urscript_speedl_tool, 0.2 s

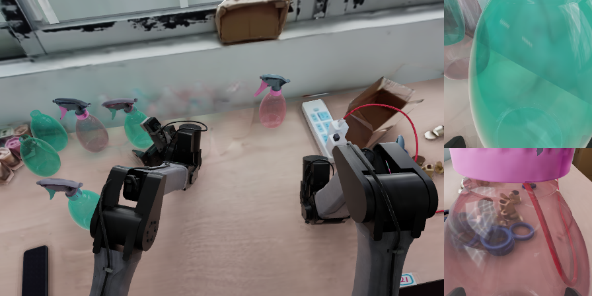R 359 678 381, 96 15 22, 22 -3 -97, 76. L -247 692 559, -79 20 58, 59 0 80, 91. Camera 713, -3 79 61, 100 4 0

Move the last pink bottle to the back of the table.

speedl(in_tool([0.032, -0.047, -0.090, 0.46, 0.04, -0.10]), a=5) # right
rq_move(62) # right
speedl(in_tool([0.054, 0.009, -0.108, -0.24, -0.16, -0.10]), a=5) # left
rq_move(0) # left
